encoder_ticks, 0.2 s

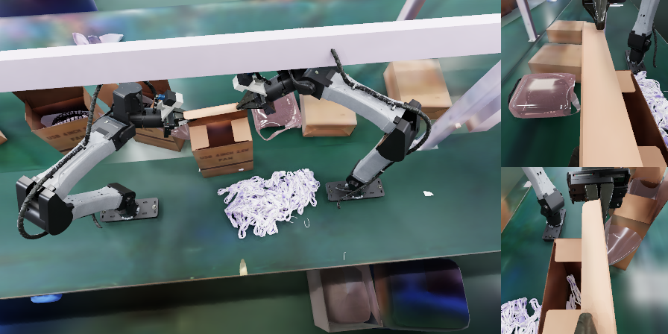R joints 50 88 88 -40 -39 -27, 183 -16 329, -9 86 -50, 99 10 0, 0. L joints -33 60 46 -11 48 22, 192 127 280, 11 -95 -29, -99 -10 -4, 2. Camera -306 -7 1048, 39 -3 -92, -9 -100 -1
2617,3047,3055,1590,1609,1739,0,1674,2734,2572,1919,2595,2297,2

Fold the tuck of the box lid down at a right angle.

2617,3045,3048,1599,1606,1739,0,1674,2734,2572,1919,2595,2297,0
